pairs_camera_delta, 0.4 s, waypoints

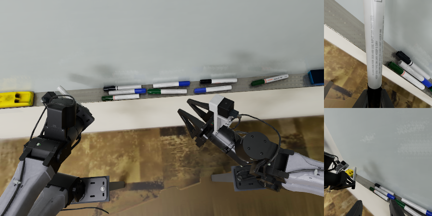R 65 0 595, -75 -62 21, 64 -62 45, 37. L -256 14 756, 0 -36 93, 75 -62 -24, 17. Camera 811, -1 -29 -96

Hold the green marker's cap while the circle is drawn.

R: position x=+0 y=+0 z=+0 grip=+1 | L: position x=-20 y=-32 z=+20 rotation rx=-5.5 ry=+11.9 rz=-32.2 grip=-17
